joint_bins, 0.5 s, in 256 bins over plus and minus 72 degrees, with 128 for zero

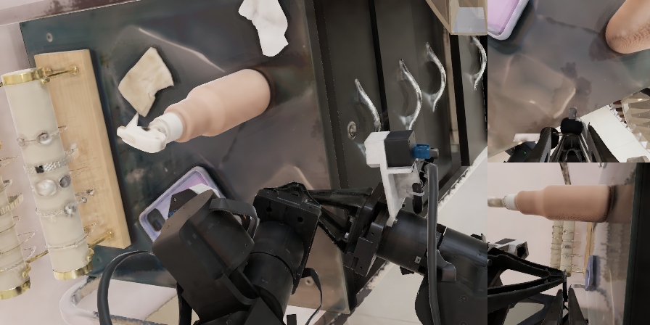R joints 64 118 71 55 19 87, 307 272 934, 70 70 13, 10 9 -99, 4. L joints 3 94 107 -90 -12 -40, 314 283 951, 21 22 -95, 70 -71 -1, 34. Camera 421 -149 1543, -6 62 -79, -45 -72 -53

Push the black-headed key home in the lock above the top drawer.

128 128 128 128 128 128 0 129 130 132 125 128 129 112
